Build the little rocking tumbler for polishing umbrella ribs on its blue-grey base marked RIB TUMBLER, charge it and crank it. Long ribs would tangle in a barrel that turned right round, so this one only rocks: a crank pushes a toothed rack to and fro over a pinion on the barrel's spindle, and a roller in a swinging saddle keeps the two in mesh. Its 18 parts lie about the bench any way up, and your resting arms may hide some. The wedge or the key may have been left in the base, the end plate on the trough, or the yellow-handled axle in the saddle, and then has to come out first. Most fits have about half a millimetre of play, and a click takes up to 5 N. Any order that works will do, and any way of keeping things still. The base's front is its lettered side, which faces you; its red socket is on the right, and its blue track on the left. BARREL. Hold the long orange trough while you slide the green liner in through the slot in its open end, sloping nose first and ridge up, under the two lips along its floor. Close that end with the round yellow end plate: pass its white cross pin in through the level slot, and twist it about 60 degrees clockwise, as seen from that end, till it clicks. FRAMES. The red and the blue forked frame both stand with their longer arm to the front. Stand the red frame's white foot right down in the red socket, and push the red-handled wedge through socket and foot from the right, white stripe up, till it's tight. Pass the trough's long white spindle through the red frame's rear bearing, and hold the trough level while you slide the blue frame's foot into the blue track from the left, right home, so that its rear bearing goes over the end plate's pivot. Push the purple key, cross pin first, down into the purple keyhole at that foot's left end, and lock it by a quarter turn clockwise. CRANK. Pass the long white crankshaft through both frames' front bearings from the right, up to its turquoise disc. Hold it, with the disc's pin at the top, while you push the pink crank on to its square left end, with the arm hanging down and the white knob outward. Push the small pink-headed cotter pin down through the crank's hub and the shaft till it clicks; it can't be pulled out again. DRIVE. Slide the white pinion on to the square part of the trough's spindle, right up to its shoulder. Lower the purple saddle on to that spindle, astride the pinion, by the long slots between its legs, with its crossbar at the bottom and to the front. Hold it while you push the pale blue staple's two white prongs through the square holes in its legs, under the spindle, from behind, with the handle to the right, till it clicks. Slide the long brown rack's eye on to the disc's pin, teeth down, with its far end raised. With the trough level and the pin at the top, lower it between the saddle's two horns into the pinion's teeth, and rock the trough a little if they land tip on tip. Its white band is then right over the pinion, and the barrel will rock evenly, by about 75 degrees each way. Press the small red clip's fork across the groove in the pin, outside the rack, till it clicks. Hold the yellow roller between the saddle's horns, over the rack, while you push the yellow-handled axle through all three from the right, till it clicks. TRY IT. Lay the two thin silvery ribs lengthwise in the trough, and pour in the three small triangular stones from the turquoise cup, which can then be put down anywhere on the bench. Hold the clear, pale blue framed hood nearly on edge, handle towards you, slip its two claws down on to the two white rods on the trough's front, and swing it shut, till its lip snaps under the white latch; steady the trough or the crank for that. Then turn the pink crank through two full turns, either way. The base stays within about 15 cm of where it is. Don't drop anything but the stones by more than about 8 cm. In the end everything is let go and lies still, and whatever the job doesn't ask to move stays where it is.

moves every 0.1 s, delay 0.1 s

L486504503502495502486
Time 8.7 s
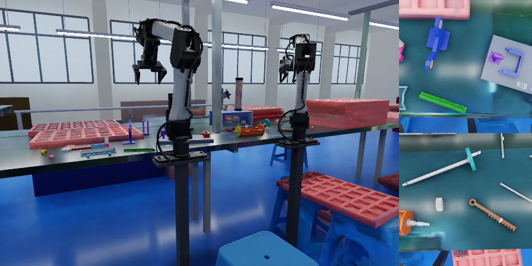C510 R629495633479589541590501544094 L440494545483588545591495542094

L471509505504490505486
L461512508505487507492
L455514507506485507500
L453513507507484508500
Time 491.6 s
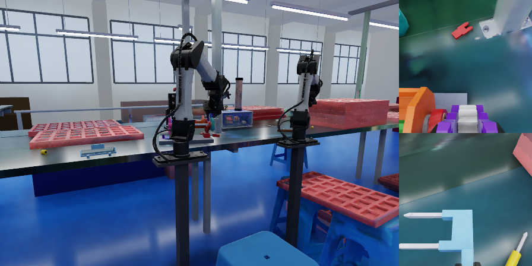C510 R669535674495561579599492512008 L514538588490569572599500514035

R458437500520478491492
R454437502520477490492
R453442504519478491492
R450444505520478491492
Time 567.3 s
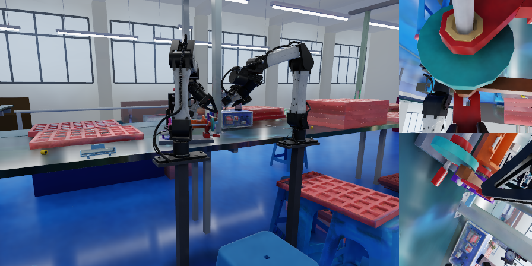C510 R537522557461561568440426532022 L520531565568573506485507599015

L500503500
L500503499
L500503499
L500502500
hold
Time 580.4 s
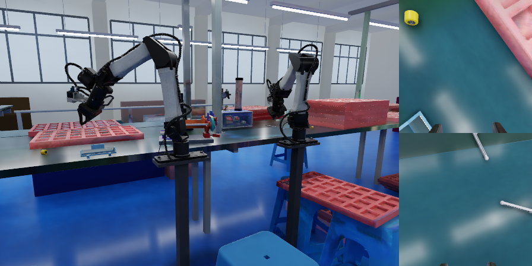C510 R621551650516570570595470508029 L372536520442575530520478595037

R538499517512511509500 L457504461486493516500
R542499516512512509500 L453510465487492514500
R541498514513512508500 L451514472488493512500
R541497514514511508500 L449516479489494511500
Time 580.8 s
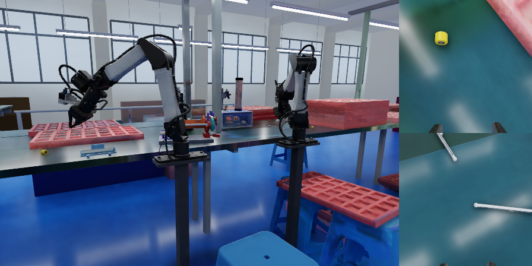C510 R635553653522568570597476492029 L363542512436574521517487598037

R527495511512507506500 L457504484491496511500
R528494510513507505500 L455498489494496512500
R531493509513508505500 L454498492495497512500
R542495508514511506500 L450507495496497511500
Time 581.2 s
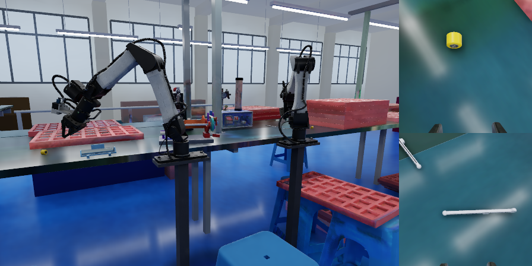C510 R645554655527565571596482480029 L355549511435574518516490598037

R531495506512508504500 L461507493496496509500
R530493507513507504500 L467505493496496508500
R532491507514508503500 L468501493496497509500
R542492506515511504500 L463501494496497510500
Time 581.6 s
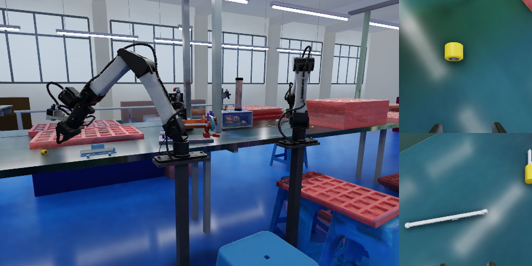C510 R656556655532563570594487469029 L350556511436575518516490598037

R533491505513508502500 L468499493496496509500
R532489508514508502500 L472500492496496508500
R533486511516508501500 L474498491496496509500
R538487511516509501500 L473498491496496509500
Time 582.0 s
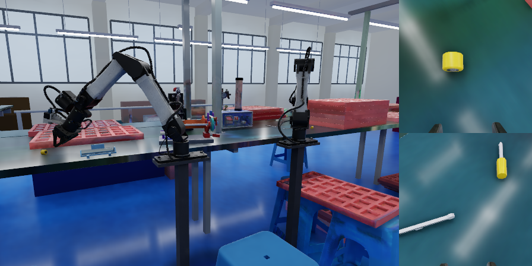C510 R666559653538562569590492457029 L347559512435574518516490598037

R533484512515507500500 L475497491496496509500
R526481516514505498500 L477495491496496508500
R522481518514503498500 L478491490496496508500
R521484517512503498500 L479490490496496508500
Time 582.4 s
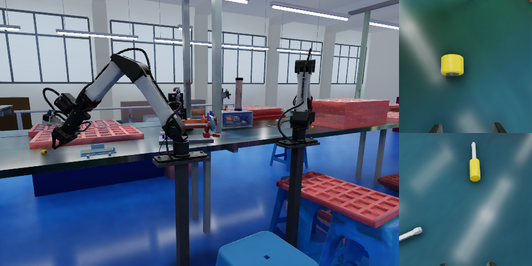C510 R674561654542560568586496450029 L345561512435574518516490598037

R521486514511503498500 L480491490496496508500
R517485513511501497500 L482493490496496507500
R514485513510500497500 L484493491496497506500
R513486514509500497500 L489494494497498505500
